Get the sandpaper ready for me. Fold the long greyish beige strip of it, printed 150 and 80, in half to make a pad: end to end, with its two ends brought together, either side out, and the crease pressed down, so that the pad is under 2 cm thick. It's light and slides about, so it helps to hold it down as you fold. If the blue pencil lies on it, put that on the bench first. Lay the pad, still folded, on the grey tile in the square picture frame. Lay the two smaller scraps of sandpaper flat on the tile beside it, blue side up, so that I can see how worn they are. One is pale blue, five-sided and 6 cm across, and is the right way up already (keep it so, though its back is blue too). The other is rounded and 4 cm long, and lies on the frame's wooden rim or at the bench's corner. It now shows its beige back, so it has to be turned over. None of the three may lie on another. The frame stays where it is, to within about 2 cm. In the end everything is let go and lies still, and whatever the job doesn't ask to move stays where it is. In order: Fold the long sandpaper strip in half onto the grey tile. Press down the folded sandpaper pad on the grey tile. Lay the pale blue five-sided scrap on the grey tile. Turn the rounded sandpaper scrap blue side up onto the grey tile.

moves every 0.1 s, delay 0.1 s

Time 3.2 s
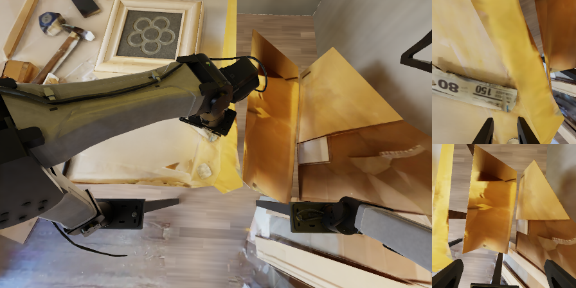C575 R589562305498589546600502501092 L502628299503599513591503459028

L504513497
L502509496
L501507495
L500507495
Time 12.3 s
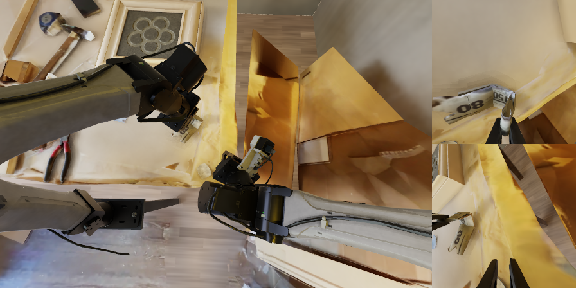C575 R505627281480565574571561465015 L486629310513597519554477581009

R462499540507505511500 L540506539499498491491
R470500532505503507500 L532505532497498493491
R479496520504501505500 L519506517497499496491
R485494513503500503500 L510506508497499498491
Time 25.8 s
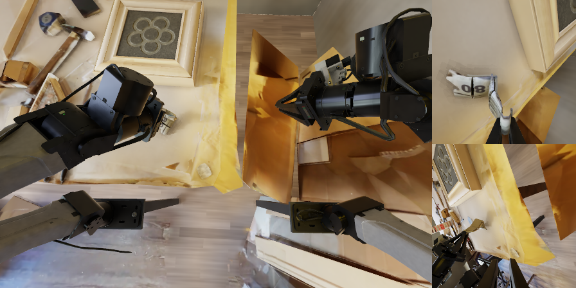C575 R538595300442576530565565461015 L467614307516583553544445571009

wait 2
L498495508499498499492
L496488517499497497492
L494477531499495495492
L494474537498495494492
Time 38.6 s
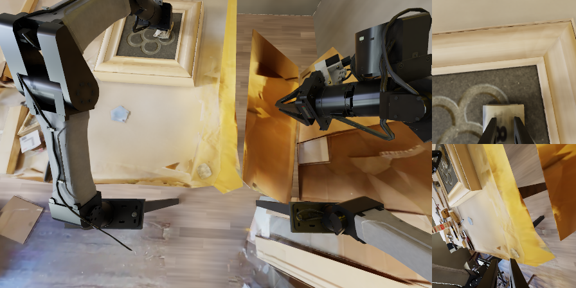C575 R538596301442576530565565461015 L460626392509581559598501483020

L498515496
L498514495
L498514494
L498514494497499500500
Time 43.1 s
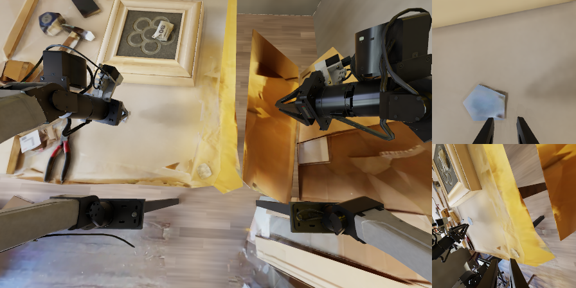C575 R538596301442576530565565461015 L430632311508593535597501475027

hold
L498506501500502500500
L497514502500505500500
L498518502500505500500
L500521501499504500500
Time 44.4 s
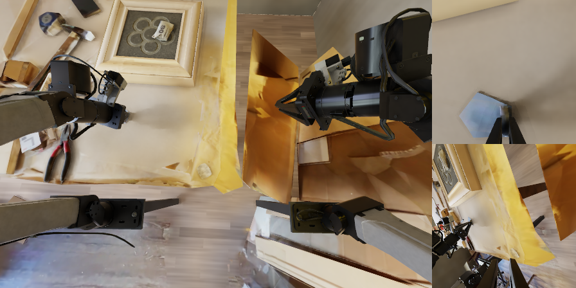C575 R538596301442576530565565461015 L429638312510593536596501471009

L500504499499500500492
L500502500499500500492
L500489500
L500477500
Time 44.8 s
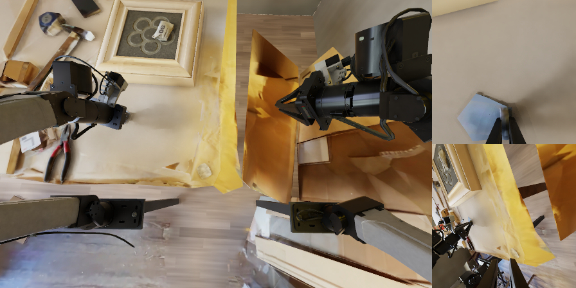C575 R538596301442576530565565461015 L429639312510593535596501471009

L499458506
L498440514
L496429521
L494429518
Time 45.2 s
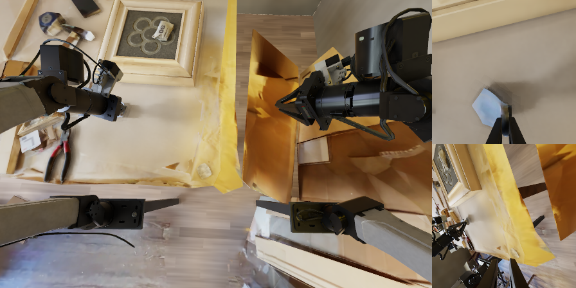C575 R538596301442576530565565461015 L429626319510592538596502471009

L491441523496498500492
L489453530495497500492
L486477543493495499492
L484493551492493499492
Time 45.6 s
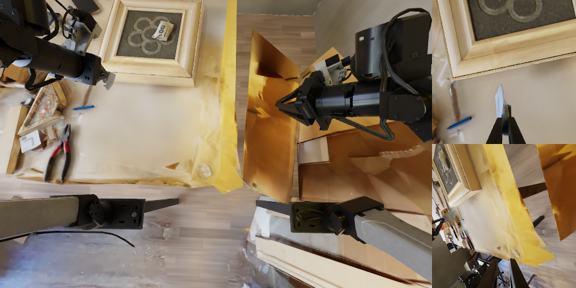C575 R538596301442576530565565461015 L425608334508591541596503474008

L483501558494491499492
L483500563496489499492
L483497562498488499492
L481496560498488500492
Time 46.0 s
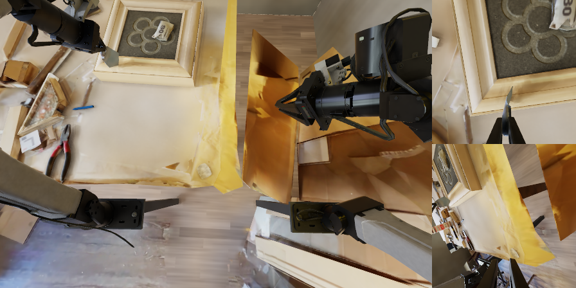C575 R538596301442576530565565461015 L421609358507591540598501480008

L481498549497489500492
L482500539496489501492
L486503524495490501492
L488503515494491501492
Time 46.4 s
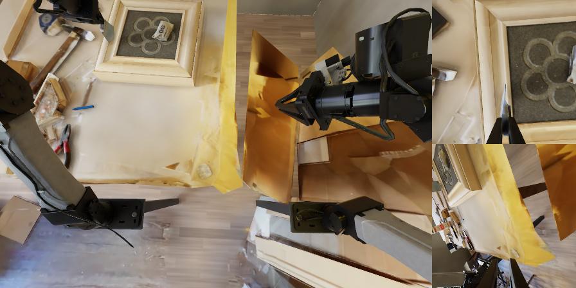C575 R538596301442576530565565461015 L417608377506590544599500487008

L491503502493493501492
L492503495494495501492
L493504488493496501492
L493503490495496502492
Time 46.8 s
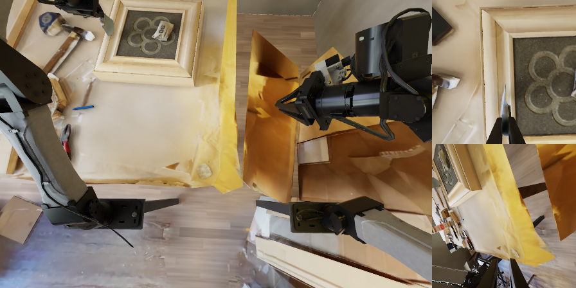C575 R538596301442576530565565461015 L417608379505591542599499489008

L493502492496496502492
L494501494497496502492
L495501495497497502492
L496500497498498501492
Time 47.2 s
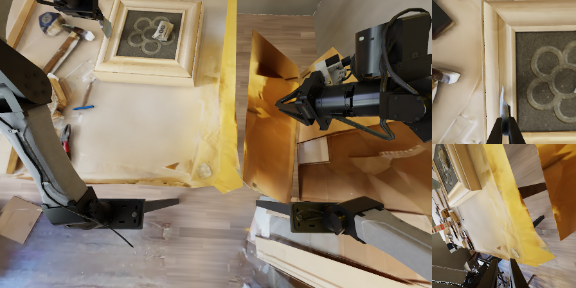C575 R538596301442576530565565461015 L416609378504592539600500491008

L497499499
hold
L499503500
L501503501
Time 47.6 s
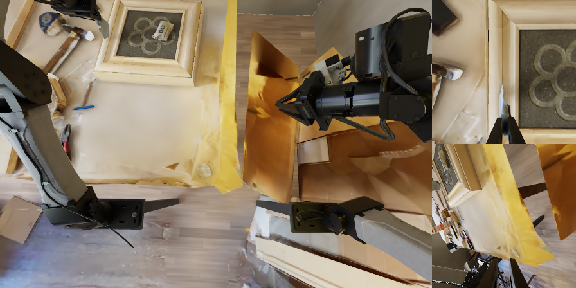C575 R538596301442576530565565461015 L415608377502592539600500493008

hold
hold
L501499501
L501498501
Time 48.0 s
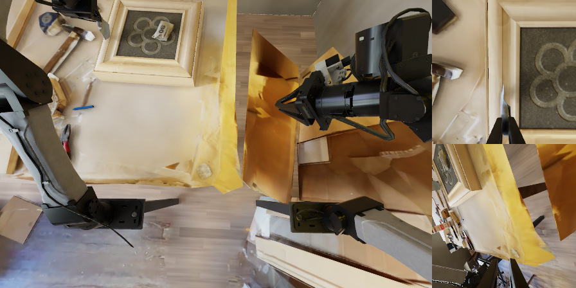C575 R538596301442576530565565461015 L415609377502592538600500493008

L501498501
L501498501
L501498501
L501498501
L501498501
hold
L512502500
L524506499
L534511497
L545511497
L544504499505500501492
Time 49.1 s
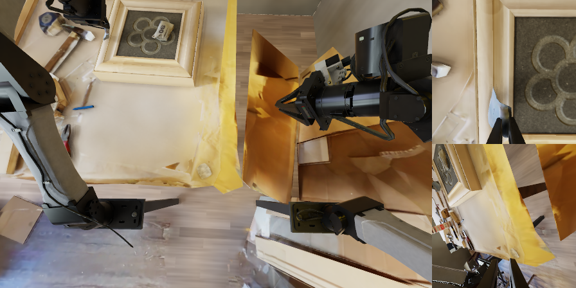C575 R538596301442576530565565461015 L422619375503595532600499492008

L538495503508499501492
L530491506510498501492
L526493507510498500492
L524495505509498500492
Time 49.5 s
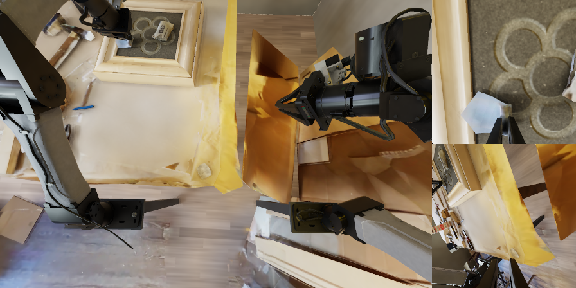C575 R538596301442576530565565461015 L433625374503595532600500492008

L524495504508498500492
L522490505508498500492
L524491504507499499492
L520491502506500499492
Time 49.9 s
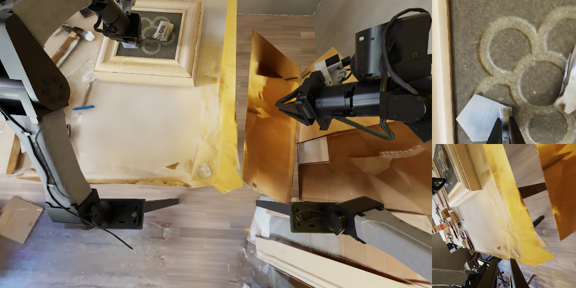C575 R538596301442576530565565461015 L436627374500594534600502494008

L517491500505501499492
L515491500504502498518
L515491499504502498518
L515491499504502498515
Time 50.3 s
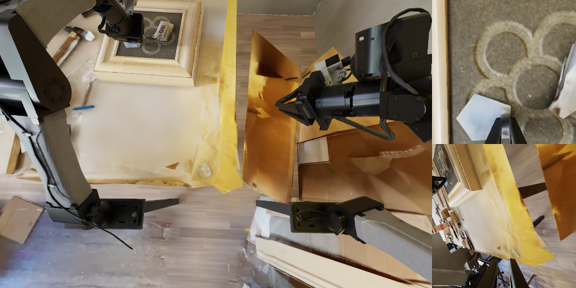C575 R538596301442576530565565461015 L438627375499593536600503495017

L511491499503502498500
L510491499502502498500
L508491499502502498500
L503479497
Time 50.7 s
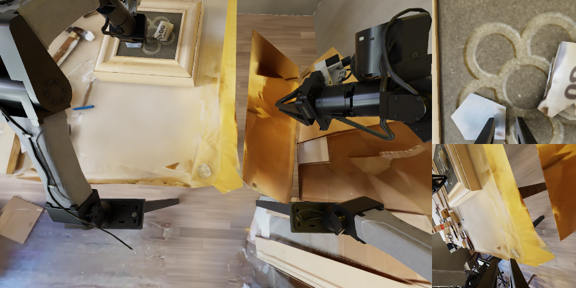C575 R538596301442576530565565461015 L441627375500593537600503493025

L497468496
L501461483501503500500
L506460468498506500500
L517474446495513501500
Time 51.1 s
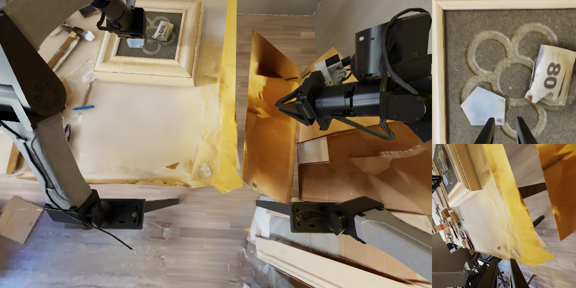C575 R538596301442576530565565461015 L443617372503591541600501492025

L527491430492519502500
L534507421490524503500
L536511425491525503500
L536509430493525502500
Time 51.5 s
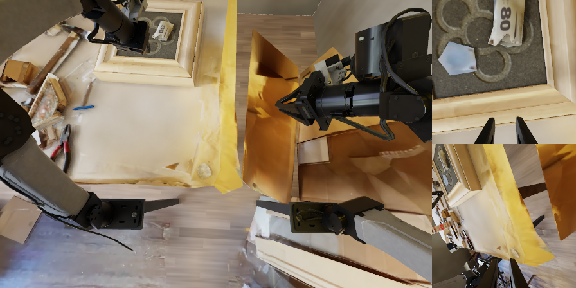C575 R538596301442576530565565461015 L453615347509595531596500472025

L535505434495525501500
L535504435496525500500
L535504434496525500500
L535506433495525501500
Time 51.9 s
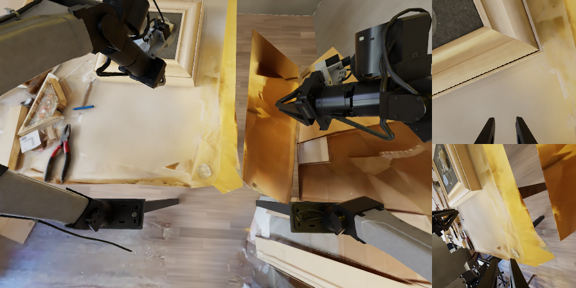C575 R538596301442576530565565461015 L466616323515596522586498449025

L535507432494524501500
L534508430494524501500
L533508428493523502500
L532508428492523502500
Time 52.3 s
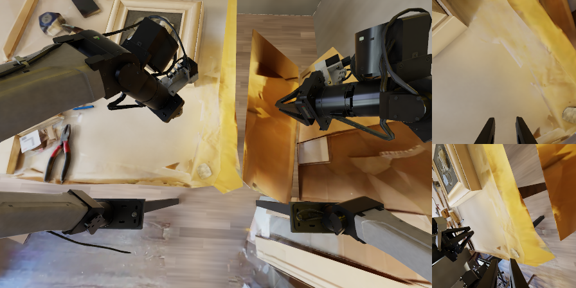C575 R538596301442576530565565461015 L477618303520597515571496430025

L531508428492522503500
L527511428491520504500
L525512429491518504500
L517521445492513504500
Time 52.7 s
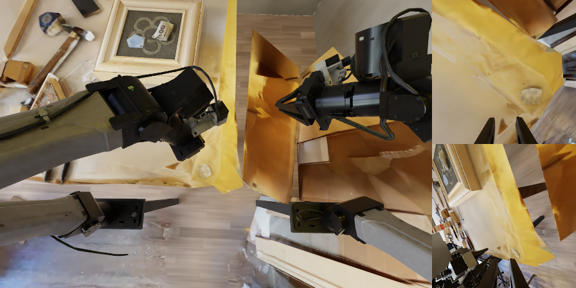C575 R538596301442576530565565461015 L492620276523597503546492412025

L510529460493508504500
L503533482495503504500
L501534495497500503500
L501527500498499503500
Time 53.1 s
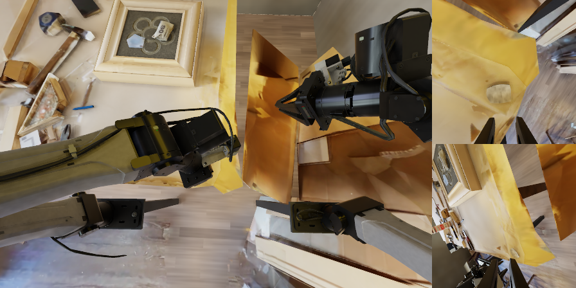C575 R538596301442576530565565461015 L494625266522598497539489409025

L500519501498499503500
L501511501498500503500
L500510501498500503500
L498510500498500504500
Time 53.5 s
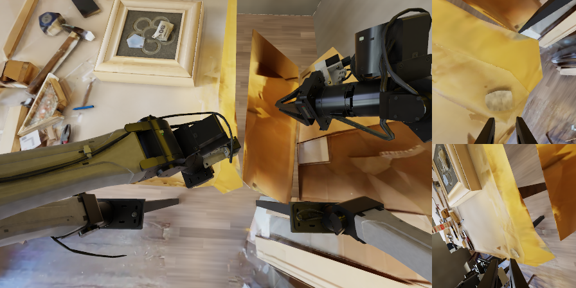C575 R538596301442576530565565461015 L495628266523597498540488409025

L498511500498500504500
L497509500498500504500
L499504500
hold
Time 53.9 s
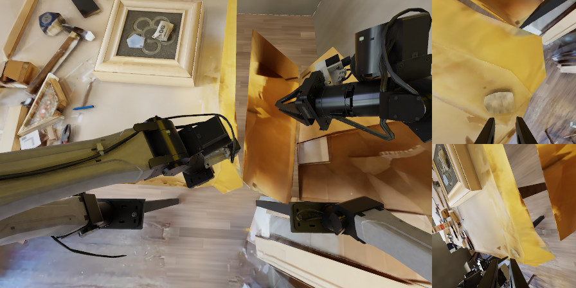C575 R538596301442576530565565461015 L494631266520598496540488409025

hold
hold
hold
hold
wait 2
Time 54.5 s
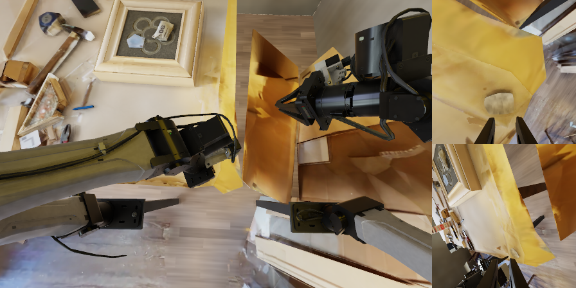C575 R538596301442576530565565461015 L495631266520598496540488409025

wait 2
L501505494
L503509489
L503514488
L502519489
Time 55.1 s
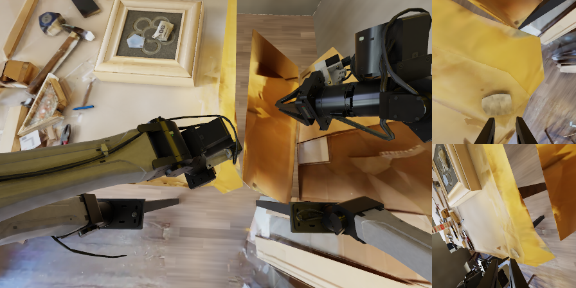C575 R538596301442576530565565461015 L496632264519598495539488409025

L500521494
L499520497
L500517499
L500516499
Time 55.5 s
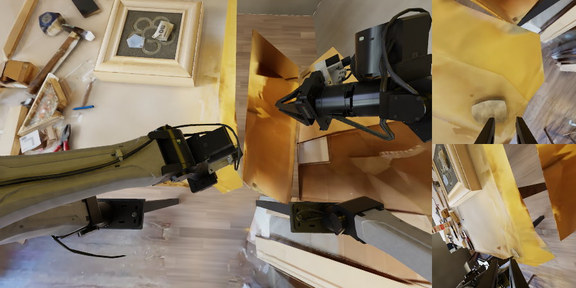C575 R538596301442576530565565461015 L496636263518598495540487409025

L499513498
L498510498
L498507498501499499475
L498507498501499500475
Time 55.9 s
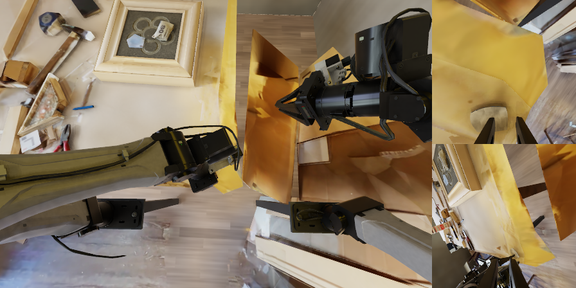C575 R538596301442576530565565461015 L496638264519598495540487409010

L497507498501500500490
L497507498501500500491
L497505498501500500491
L499503499
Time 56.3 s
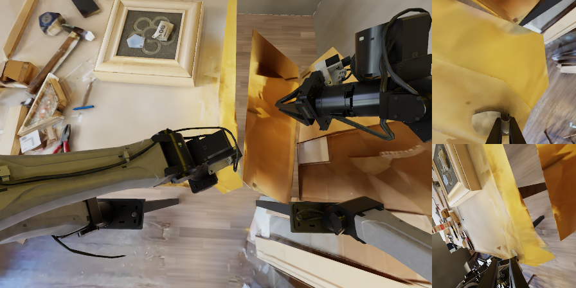C575 R538596301442576530565565461015 L496639263520598495540487409009

L499490500
L499477500
L497459505498492498491
L497441511497483495491
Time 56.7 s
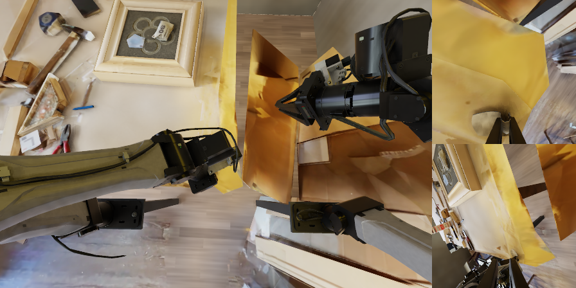C575 R538596301442576530565565461015 L495637263519598495541487410009

L497429518495473491491
L493427521492466489491
L488432524489462489491
L485437526487462489491
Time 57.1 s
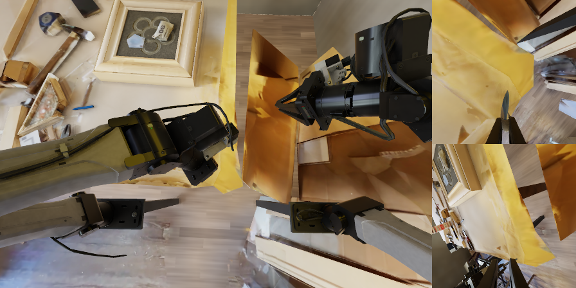C575 R538596301442576530565565461015 L497620269530595499560480422009

L483450538487468488491
L481462547488474487491
L480475554490481487492
L482482555491488486492
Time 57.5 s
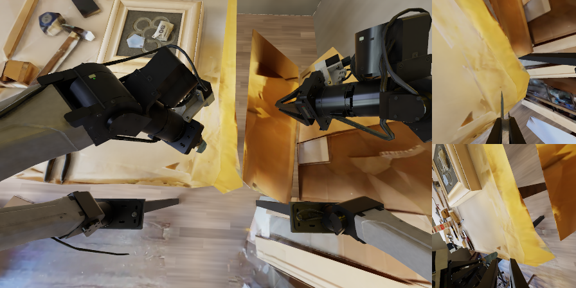C575 R538596301442576530565565461015 L491608284541591503580466451009

L486487557492493485492
L488489557494495485492
L489487558496496484492
L490485559497497483492
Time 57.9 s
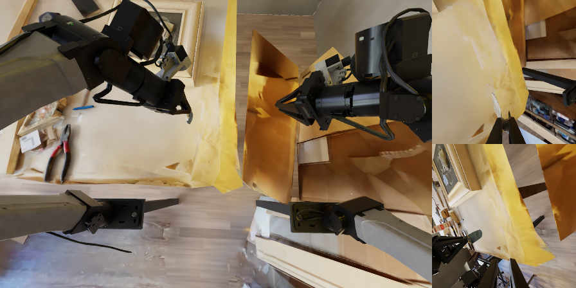C575 R538596301442576530565565461015 L484607306551586502582452470009

L489484561497496482492
L488485561497496482492
L487485559496496483492
L487485558496495483492
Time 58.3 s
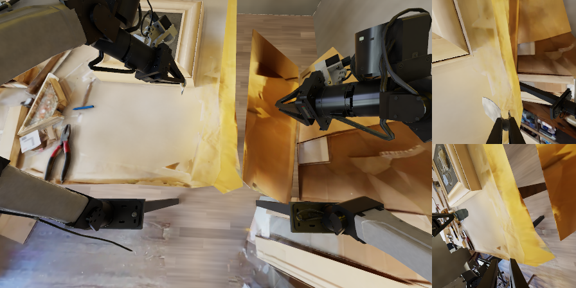C575 R538596301442576530565565461015 L480607326562579505577441478008

L487486557495495483492
L485487556494494483492
L485487556494494483492
L484488555493493483492
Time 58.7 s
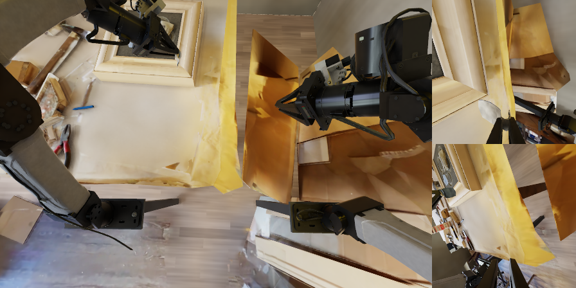C575 R538596301442576530565565461015 L475606348571570508570430486008

L485494547492493484492
L487500540492494485492
L492508520492496489492
L497513507493498492492
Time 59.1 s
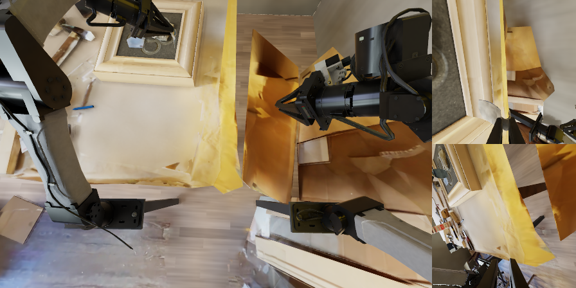C575 R538596301442576530565565461015 L470609367578561512562422494008

L499506498495499494492
L499501497497500495492
L498499499499500495492
L498496501500501495492
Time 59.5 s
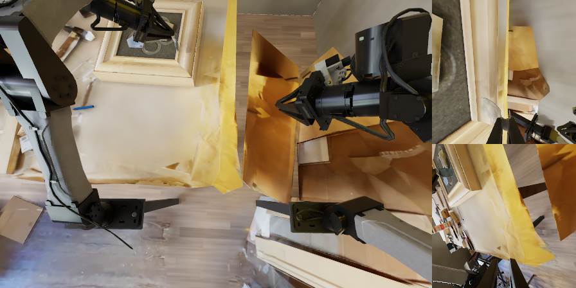C575 R538596301442576530565565461015 L471611366579560510561420499008

L498496501500500496492
L498495501500500496492
L497496501500500497492
L497497502
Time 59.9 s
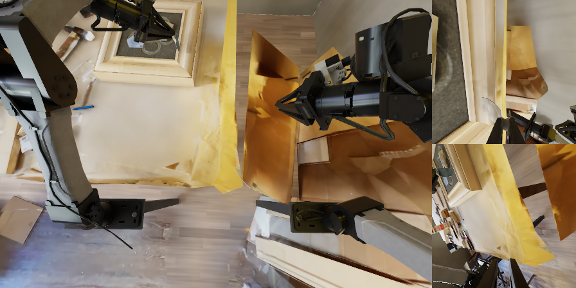C575 R538596301442576530565565461015 L471611365581558510559419499008

L497498502
L499499501
hold
hold
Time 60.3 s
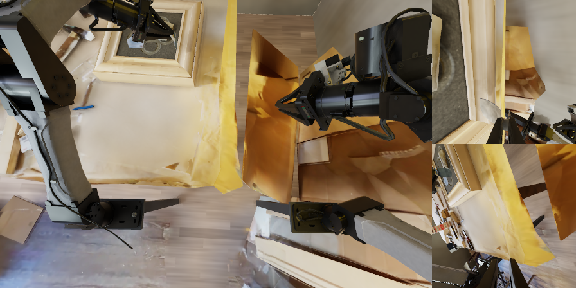C575 R538596301442576530565565461015 L470610366581557510557418499008

hold
hold
hold
hold
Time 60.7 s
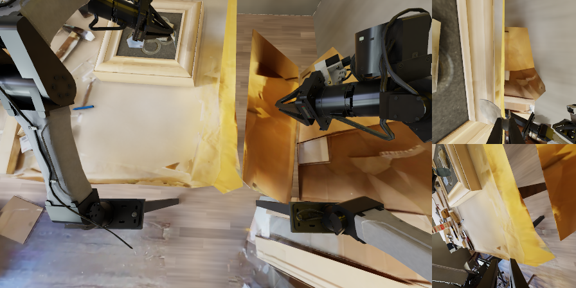C575 R538596301442576530565565461015 L470610366582557511557418498008

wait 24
L492506500
L486511500
L480516500
L474520500500500500492
L471520500
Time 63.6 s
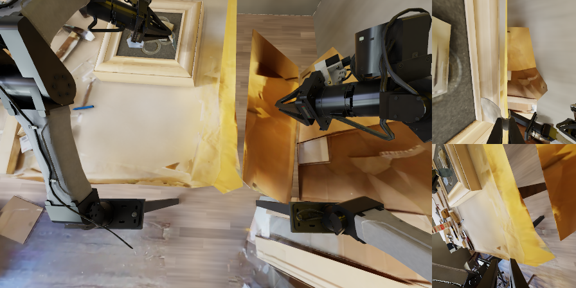C575 R538596301442576530565565461015 L467612367581557511558419497008

L472518499
L475515498499501503492
L478511499500501506492
L480507499501501510493
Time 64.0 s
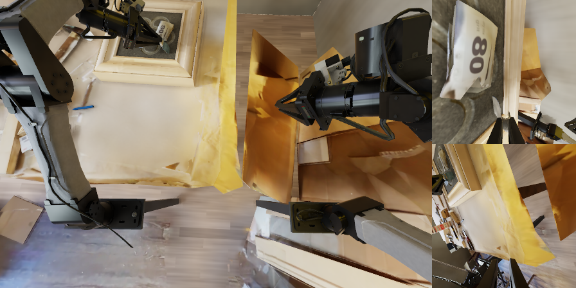C575 R538596301442576530565565461015 L458619367580559511559420498008

L480508498501501513493
L480509498500500514493
L479511498499500514493
L483510498499499510493
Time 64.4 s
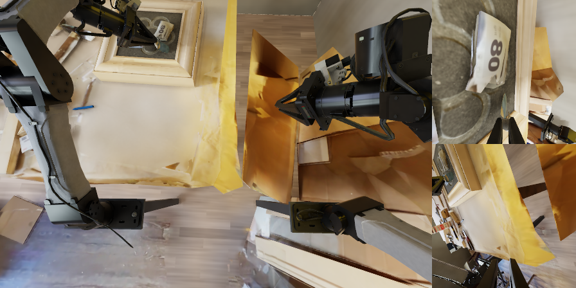C575 R538596301442576530565565461015 L454620368573568512569428494008

L487508498498499507493
L491506497498499504514
L493504497498499502513
L495503498498499501510
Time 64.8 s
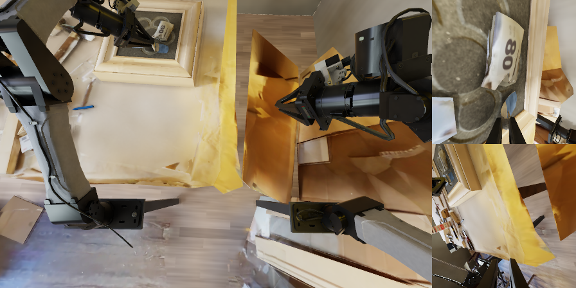C575 R538596301442576530565565461015 L452622368569571512572431494019

L495502498
L495502498
L497502498
L492491498502500503500
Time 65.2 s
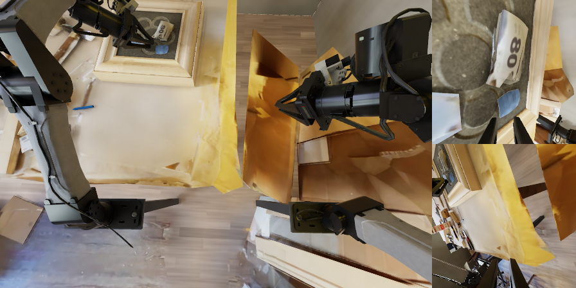C575 R538596301442576530565565461015 L450622367569572511573431496019

L488480498505500504500
L483466490511499510500
L479451484516498516500
L481436474524497523500
